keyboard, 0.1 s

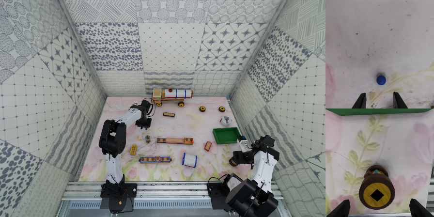R 467 793 262, 5 97 24, 100 -6 2, 75. L -126 840 511, 3 98 17, 99 -1 -16, 34. Camera 894, 0 78 63, 100 0 0

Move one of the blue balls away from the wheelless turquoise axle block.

L> f2 x1
